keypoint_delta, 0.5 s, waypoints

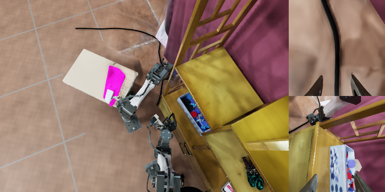R 156 1048 187, 29 34 89, 41 -89 20, 57. L 174 1456 631, 5 94 33, 99 0 -14, 44. Camera 1526, 0 96 29, 100 0 0

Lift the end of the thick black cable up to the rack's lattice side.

R498503499500496500496505499 L504502501494498505502498503
